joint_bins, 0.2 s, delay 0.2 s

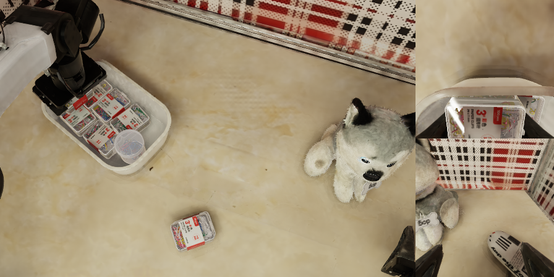R joints 2 91 16 63 3 -2, 381 -303 113, 98 -3 -21, -2 -100 4, 90. L joints 6 131 111 -65 -13 -61, 459 390 55, 6 22 -97, 92 -38 -3, 68. Camera 150 -1 782, 39 14 -91, 33 -94 0

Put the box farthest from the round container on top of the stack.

128 128 128 128 128 128 255 120 118 117 128 129 126 162
